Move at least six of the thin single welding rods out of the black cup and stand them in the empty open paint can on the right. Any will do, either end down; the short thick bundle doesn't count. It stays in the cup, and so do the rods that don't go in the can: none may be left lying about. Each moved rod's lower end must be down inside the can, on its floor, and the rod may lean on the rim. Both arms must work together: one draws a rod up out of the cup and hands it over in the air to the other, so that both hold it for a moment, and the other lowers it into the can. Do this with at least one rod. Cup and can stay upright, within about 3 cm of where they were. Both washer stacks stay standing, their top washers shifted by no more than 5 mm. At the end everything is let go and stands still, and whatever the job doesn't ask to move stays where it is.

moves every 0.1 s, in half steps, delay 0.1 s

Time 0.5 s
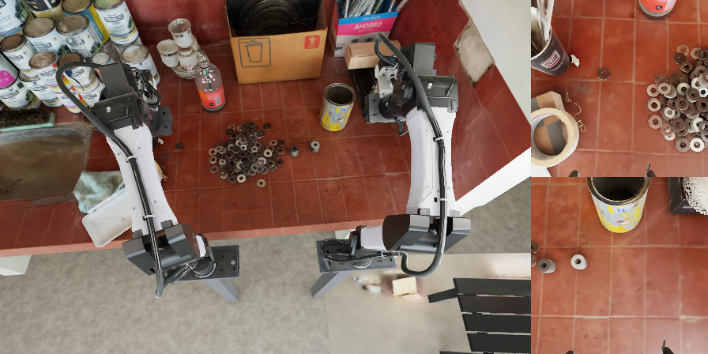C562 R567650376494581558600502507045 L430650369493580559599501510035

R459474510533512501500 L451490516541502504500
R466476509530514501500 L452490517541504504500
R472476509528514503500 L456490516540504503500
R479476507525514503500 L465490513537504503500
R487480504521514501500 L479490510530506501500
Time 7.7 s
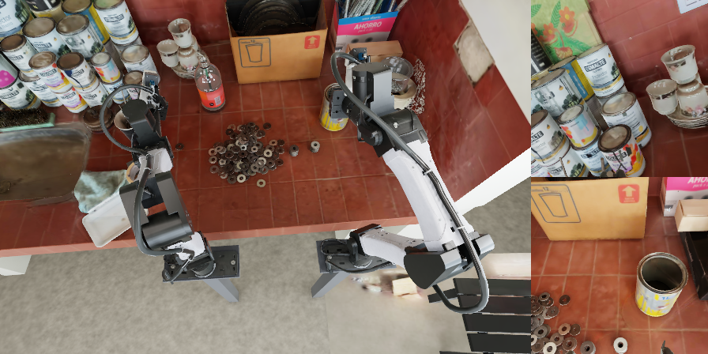C562 R544638384489548587599505510045 L412654407474503596588543523002

R418482503509460506500 L525402488508498497498
R421482501509460506500 L534388488510498499498
R421482501509460506500 L534388488511498497498
R441488498504470504500 L524416487510496499498
R439488496504470504500 L524420487508496497498
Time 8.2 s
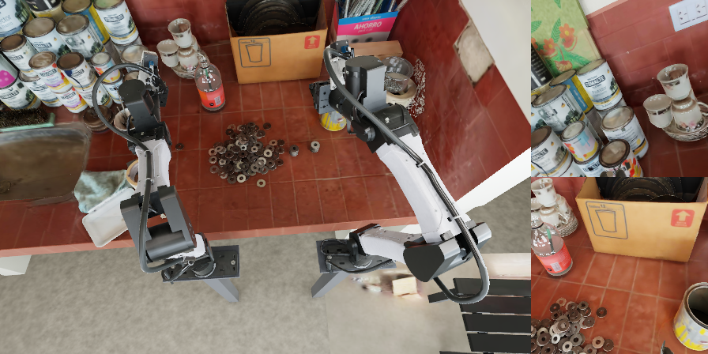C562 R532634387468541585595508531045 L418639408475503597588543521002

R434484499509468506500 L527420487504496496498
R443486498507472504500 L523426489508496497498
R441490495506470503500 L524412484511496497498
R435486498507468504500 L525414483507496496498
R443486495507472504500 L523426486507496496498
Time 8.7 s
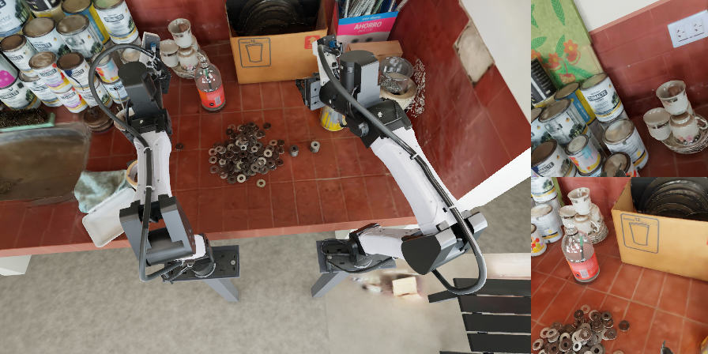C562 R522631389454535582588510546045 L423627408475504597588543521002

R441488495507470504500 L521418481510498496498
R434484496509468506500 L522418477506498494498
R443488495504472504500 L518430479507500496498
R441492492504470504500 L505426466508504491498
R433484493507468504500 L495434453503508489498
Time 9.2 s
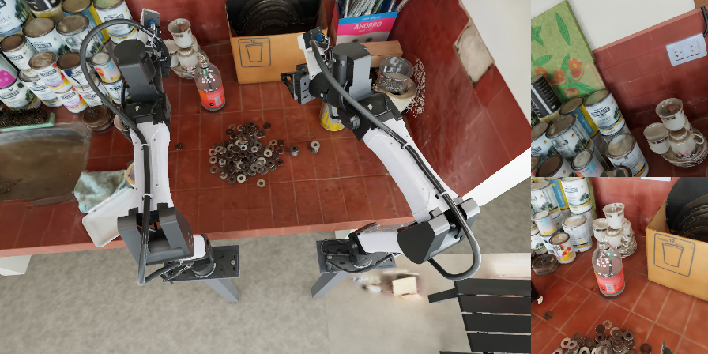C562 R513628391441529575580510559045 L427614406475503597588543521002

R443486492507472504500 L497440458506508489498
R441490492507470504500 L500430449508516486498
R435486492509466506500 L502438441503524483498
R424482495509462506500 L524450450501534479498
R419484494509460506500 L555454461501542476498
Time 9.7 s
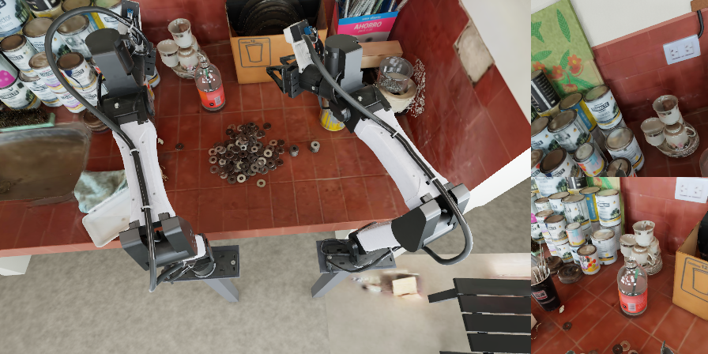C562 R504624393430522568571510570045 L424606399479508597591539516002

R418482492510458507500 L583472481500548472498
R419482491510458507500 L590482491498548470498
R419482488510458507500 L595496501494548469498
R419482488509458506500 L596506508490550468498
R419484488509458506500 L599512516488550466498
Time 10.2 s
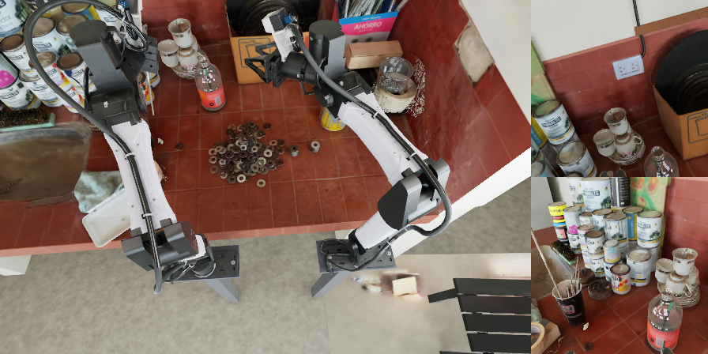C562 R489619396414512550551507586045 L436600396508510599596526490002

R421482489511458506500 L596514519488550466498
R421488489509464506500 L598514515487546468498
R425494488507468504500 L592512512488542472498
R442500485504476501500 L572504504491532477498
R452504489503484500500 L559500497494522483498
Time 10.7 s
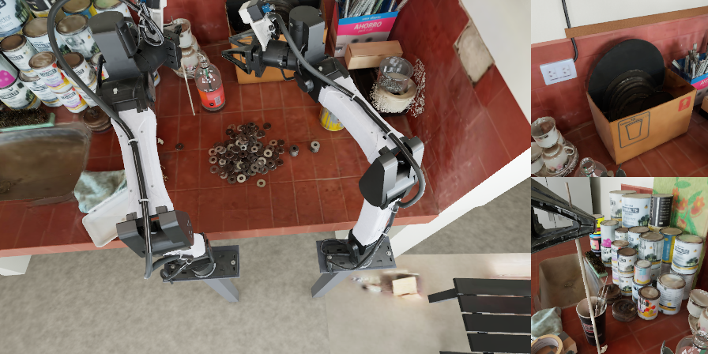C562 R476615398406505533533503594045 L452603400535513593593510464002

R458502492500490500500 L552496493497514486498
R459504493500492500500 L549496493497512489498
R462510496499494499500 L538500493497508489498
R466512497 L530502493496504490498
R473512496 L518504493494502492498
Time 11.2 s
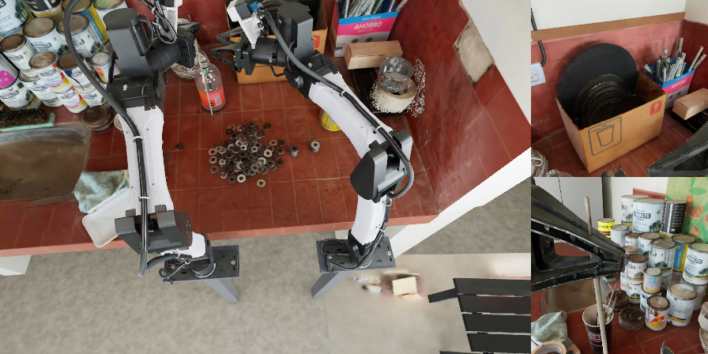C562 R469614398404503527527501596045 L463603400546512588588505453002

R477512497 L516506493494500492498
R477512497 L514506491496498493498
R476514499 L518506490496498493498
R473518499 L517506489496498493498
R477518500 L514506489496498493498
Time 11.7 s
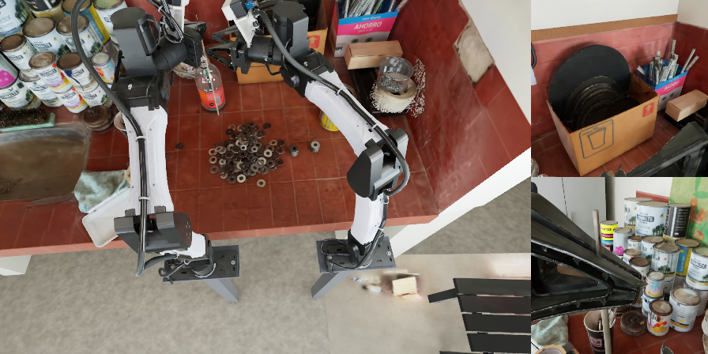C562 R467613398403502526526500597045 L466603400548512587588503452002

R480520500 L507508490494496494498
R486518500 L503510491494496494498
R486516500 L501512493496498496498
R486516500 L503512491494498494498
R486516500 L503512491494498494498
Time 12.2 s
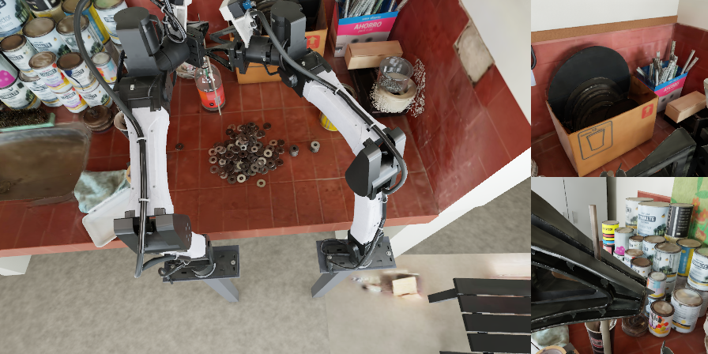C562 R466614398403503525525501597045 L467602399547511588588503452002

R489516500 L501508493496498496498
R494510500 L500506497
R499506501 L500506500
R500504500 L501506501
R500504500
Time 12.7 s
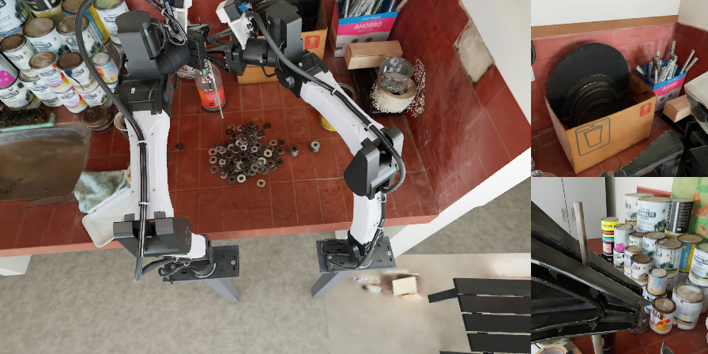C562 R464615398404504526526502597045 L468603398546512588588501453002

hold
hold
hold
R499502499500498500460
R499502499500498500460
R499504499500498500480
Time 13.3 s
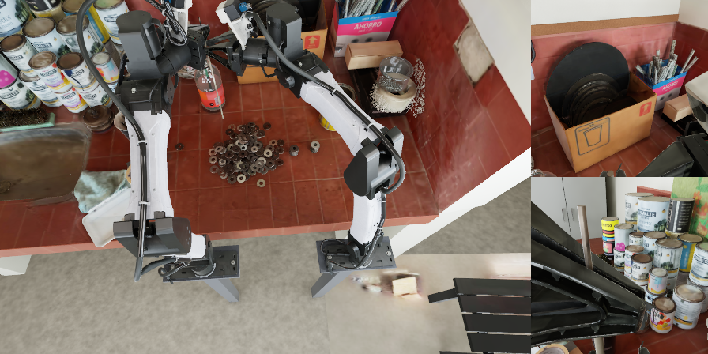C562 R464615397403504525525502597012 L467604399546512588589500454002

R506502508
R506502508
R506502508
R504502507
R504502507
R504502507
R504502507
R504502507
R504502507
R503502506
R509504514 L497498489500504500532
R513506524 L491496477500504500532
